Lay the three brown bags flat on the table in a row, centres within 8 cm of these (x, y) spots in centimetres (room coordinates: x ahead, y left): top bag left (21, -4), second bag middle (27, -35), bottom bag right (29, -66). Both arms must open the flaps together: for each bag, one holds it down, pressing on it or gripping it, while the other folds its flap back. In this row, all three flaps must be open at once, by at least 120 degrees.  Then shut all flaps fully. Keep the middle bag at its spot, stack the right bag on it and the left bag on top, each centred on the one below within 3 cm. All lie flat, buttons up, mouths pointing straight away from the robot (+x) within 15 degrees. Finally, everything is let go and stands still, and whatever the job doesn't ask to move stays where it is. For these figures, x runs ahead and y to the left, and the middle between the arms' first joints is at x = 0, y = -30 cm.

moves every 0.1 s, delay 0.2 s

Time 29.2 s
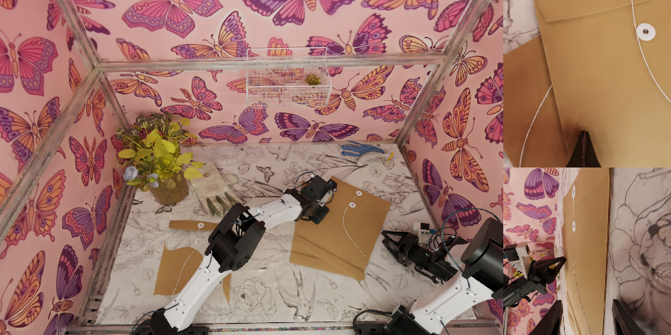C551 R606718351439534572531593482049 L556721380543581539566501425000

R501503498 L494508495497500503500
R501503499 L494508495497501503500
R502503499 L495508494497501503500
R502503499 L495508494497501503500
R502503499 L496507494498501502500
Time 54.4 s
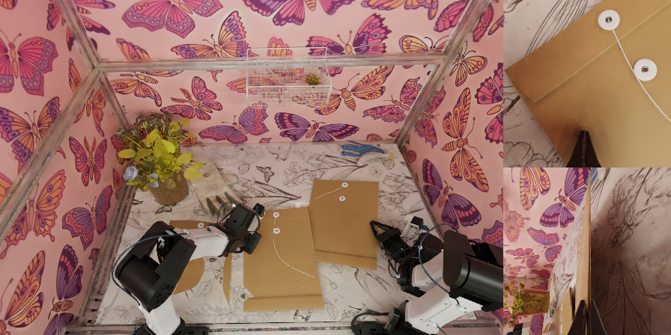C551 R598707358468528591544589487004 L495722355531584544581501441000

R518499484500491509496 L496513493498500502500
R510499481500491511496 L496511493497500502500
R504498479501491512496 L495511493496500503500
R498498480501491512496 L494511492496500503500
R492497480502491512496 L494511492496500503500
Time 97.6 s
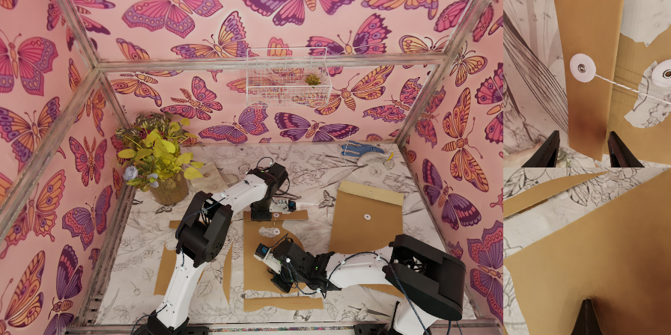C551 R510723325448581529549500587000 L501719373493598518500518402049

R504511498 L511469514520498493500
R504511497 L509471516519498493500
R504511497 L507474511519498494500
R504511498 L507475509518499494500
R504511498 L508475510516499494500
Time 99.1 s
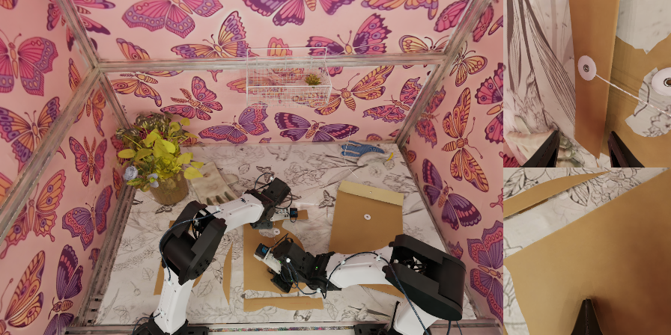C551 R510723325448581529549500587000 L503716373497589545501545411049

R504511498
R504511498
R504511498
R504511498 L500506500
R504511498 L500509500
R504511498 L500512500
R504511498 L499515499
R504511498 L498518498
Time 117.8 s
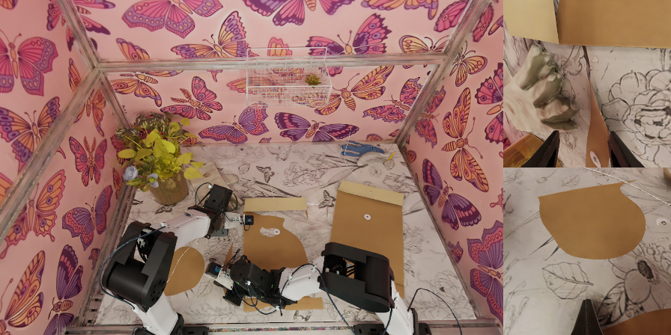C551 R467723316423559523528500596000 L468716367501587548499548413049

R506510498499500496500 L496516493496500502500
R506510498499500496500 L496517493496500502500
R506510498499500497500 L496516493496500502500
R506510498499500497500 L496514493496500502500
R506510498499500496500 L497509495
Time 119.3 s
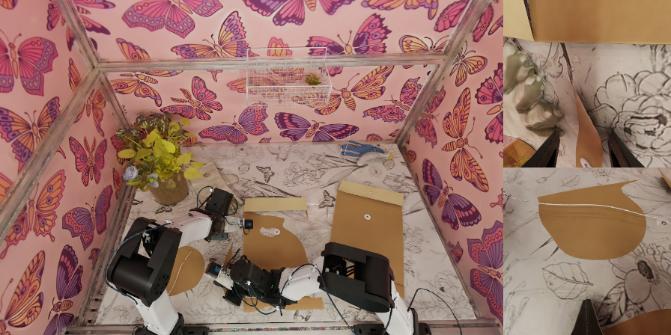C551 R467723316423559523528500596000 L467721366499589545499545411049

R507512498499500496500 L500491515
R507512498499500496500 L500487518
R507512498499500496500 L501484521503500499500
R507512498499500496500 L501481524504500499500
R507512498499500496500 L501479528506500499500
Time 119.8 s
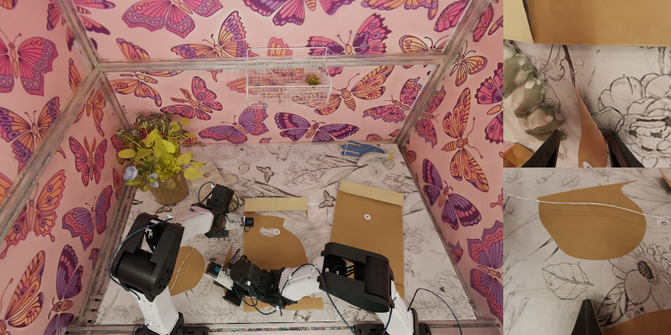C551 R467723316423559523528500596000 L467721367499591541498541409049

R507512498499500496500 L501478532507500498500
R507512498499500496500 L502479537509500498500
R507512498499500496500 L502479541510500498500
R507512498499500496500 L503484530508500498500
R507512498499500496500 L502491522504501499500
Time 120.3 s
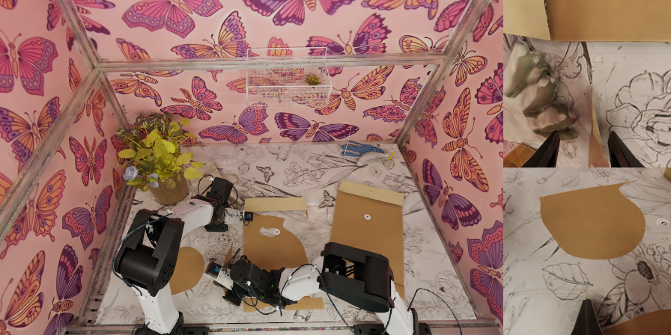C551 R467723316423559523528500596000 L467718372499591541498541409049

R507512498499500496500 L502494517
R507512498499500496500 L502494519
R507512498499500496500 L502493516
R507512498499500496500 L502493515
R507512498499500496500 L502494515
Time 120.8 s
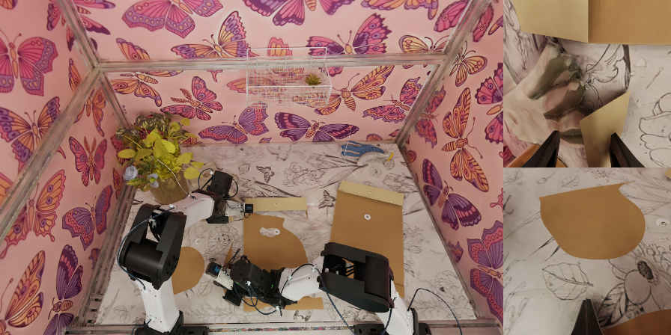C551 R467723316423559523528500596000 L467717378499590544498544410049

R507512498499500496500 L502495516
R507512498499500496500 L502495515
R507512498499500496500 L502494512
R507512498499500496500 L502493509
R507512498499500496500 L502493508
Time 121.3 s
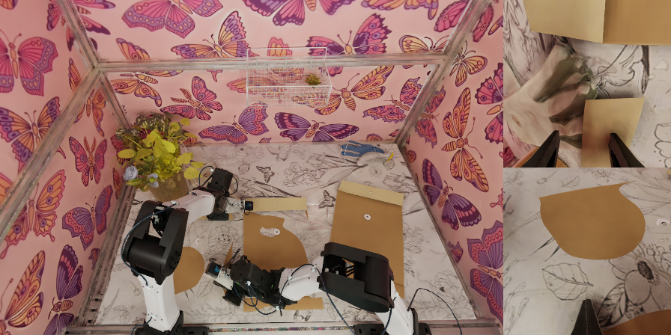C551 R467723316423559523528500596000 L467718381498590544498544410049

R507512498499500496500 L502493508
R507512498499500496500 L502494506
R507512498499500496500 L502497503
R507512498499500496500
R507512498499500496500
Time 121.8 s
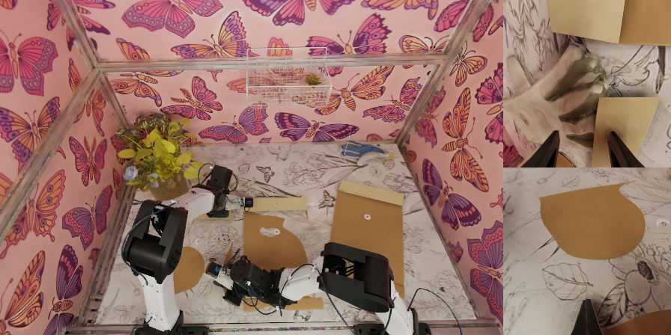C551 R467723316423559523528500596000 L467716383499589546498546411049

R507512498499500496500
R507512498499500496500
R507512498499500496500
R507512498499500496500
R507512498499500496500
R507512498499500496500 L500494495494499500510
R507512498499500496500 L500487492488500501510
R507512498499500496500 L500484485482500500521
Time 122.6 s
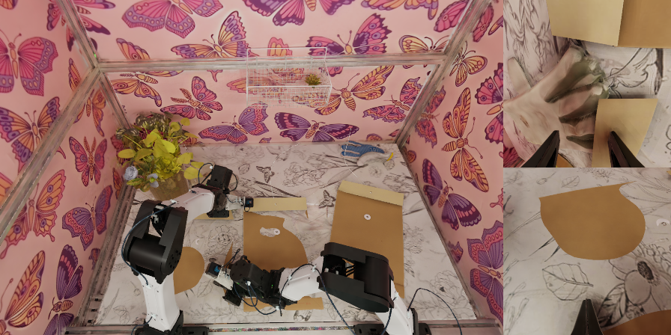C551 R467723316422559523528500596000 L468716383500589545498545411051

R507512498499500496500 L498487475478499501515
R507512498499500496500 L496500465474499501522
R507512498499500496500 L495509459472499502515
R507512498499500496500 L495519463476499501513
R507512498499500496500 L496521469481499501505
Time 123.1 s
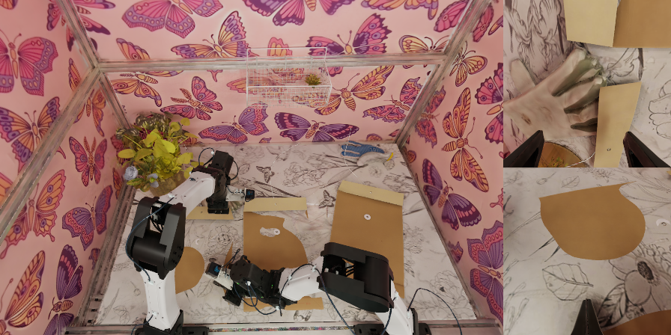C551 R467723316422559523528500596000 L469709382500596529497529404083

R507512498499500496500 L497518477486499501500
R507512498499500496500 L499516484490499500500
R507512498499500496500 L499513489493498500500
R507512498499500496500 L500511492494498500500
R507512498499500496500 L499510492495498500500
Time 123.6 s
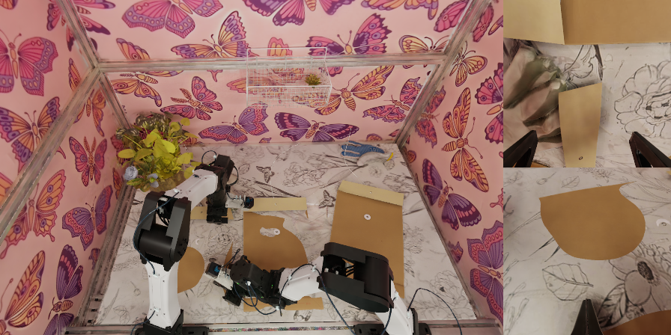C551 R467723316422559523528500596000 L468715374499599511497511401091

R507512498499500496500 L499511493495499500500
R507512498499500496500 L499510493495499500500
R507512498499500496500 L499510493495499500500
R507512498499500496500 L499507494496499500500
R507512498499500496500 L500503494
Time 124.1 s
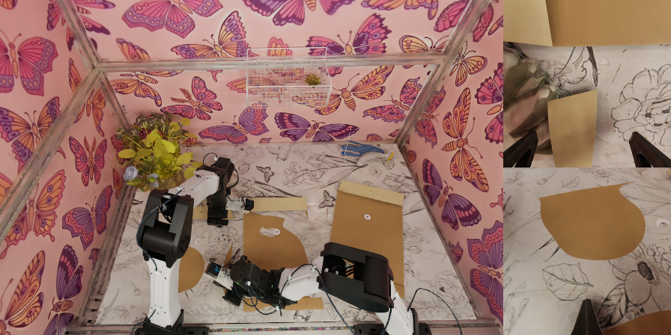C551 R467723316422559523528500596000 L468719373499600507497507400091

R508512498499500496500 L500501495
R508512498499500496500 L500501495
R508512498499500496500 L500501495
R508512498499500496500 L500501495
R508512498499500496500 L499501495
R508512498499500496500 L499501496
R508512498499500496500 L499500497
R508512498499500496500 L499501498
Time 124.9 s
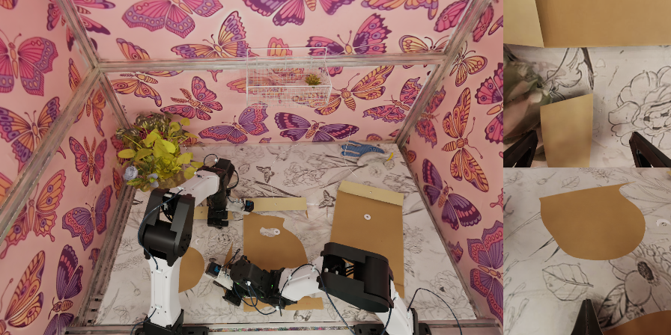C551 R467723316422559523528500596000 L468720373499600505497505400091

R508512498499500496500
R508512498499500496500
R508512498499500496500
R508512498499500496500 L500498494500500500489
R508512498499500496500 L500496489500500500489
R508512498499500496500 L500494489500500500481
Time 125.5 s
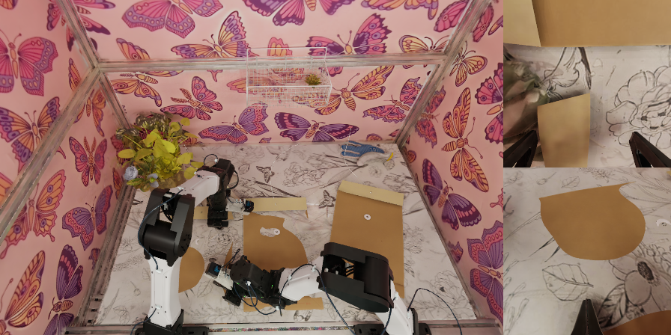C551 R467723316422559523528500596000 L468720372499600504498504400089

R508512498499500496500 L500489491501500500487
R508512498499500496500 L499486487499500500482
R508512498499500496500 L498486484498500500489
R508512498499500496500 L499486482498501500487
R508512498499500496500 L500487481499501500492
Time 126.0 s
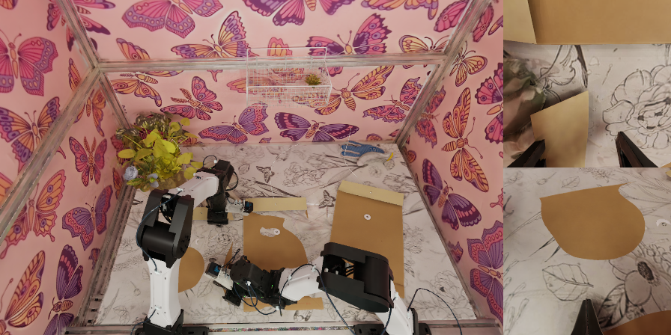C551 R467723316422559523528500596000 L467720371499600504499504400062

R508512498499500496500 L501491479499501500491
R508512498499500496500 L502494477499501500495
R508512498499500496500 L503497480499501499500
R508512498499500496500 L503500482499501499500
R508512498499500495500 L504502489
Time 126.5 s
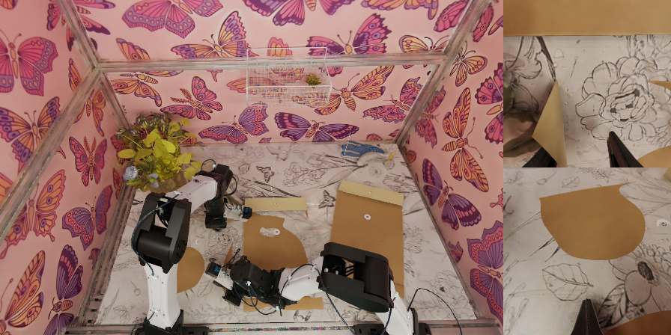C551 R467723316422559523528500596000 L466720363498600499499499400048

R508512498499500496500 L504504494
R508497498499500496500 L505503500503501499500
R508482498499500496500 L505503504504501499500
R508470498499500495500 L505504505504501499500
R506466499499500497500 L505505504503501499500
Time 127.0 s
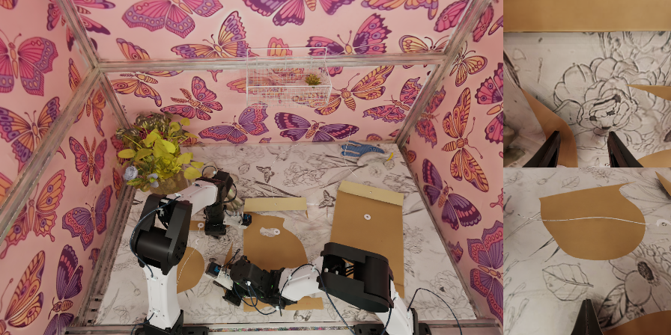C551 R467723316423559523528500596000 L466723359498600496500496400048

R501458501 L504505502
R494450504502501505500 L504504501
R489444505502501508500 L503504500
R485439507503501511500 L503504500
R481436509504501514500 L503504500
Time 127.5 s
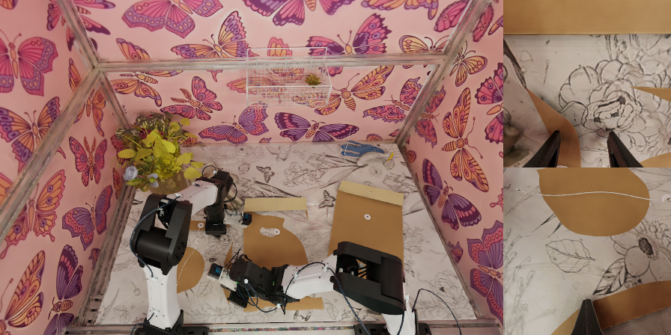C551 R474723313433572519528500596000 L466723360498600498500498400048

R478434509505501517500 L503504499
R477434510505501518500 L503504499
R477434510505501518500 L503504499
R476433510505501518500 L503504499
R475432510505501518500 L503504499
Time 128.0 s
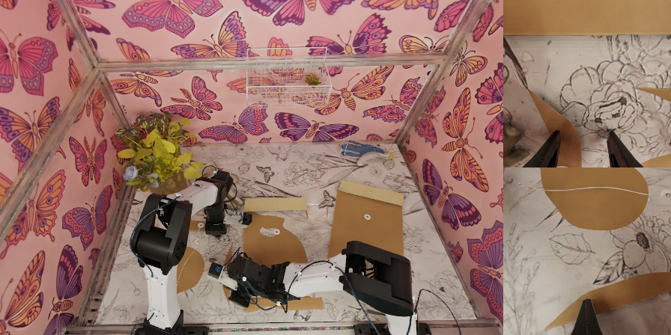C551 R475720313436575518527500596000 L466723360498600498500498400048

R475435510506501519500 L503504499
R476438510506501519500 L503504499
R477442510505501518500 L503504499
R477442510505501518500 L503504499
R477442510505501519500 L503504499
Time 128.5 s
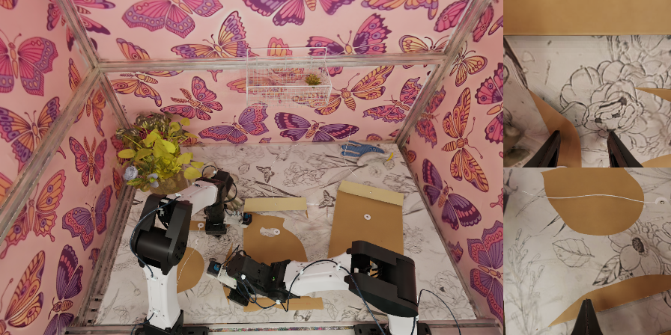C551 R475717313436575518527500596000 L466723360498600498500498400048

R476441510506501519500 L503504499
R477445510505501518500 L503504499
R480455509505501516500 L503504499
R487472506503501511500 L503504499
R494490504502501505500 L503504499
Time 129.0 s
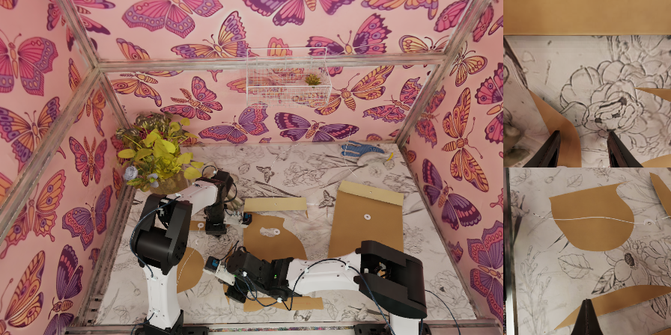C551 R471708314430569520527500596000 L466723360498600498500498400048

R498500503 L503504499
R500502502 L503504499
R501503501 L503504499
R502504501 L503504499
R502504501 L503504499
